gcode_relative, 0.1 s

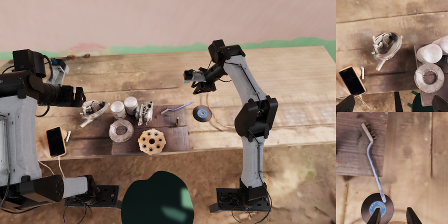R 431 -112 184, 0 52 -85, 98 16 10, 33. L 280 351 312, 46 -2 -89, -2 -100 1, 95. Camera -92 -4 872, 50 1 -86, 2 -100 0

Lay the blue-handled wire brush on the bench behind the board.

T1 G91 G1 X1.0 Y0.7 Z-0.4 A0.2 B-0.2 C0.5 S32.4
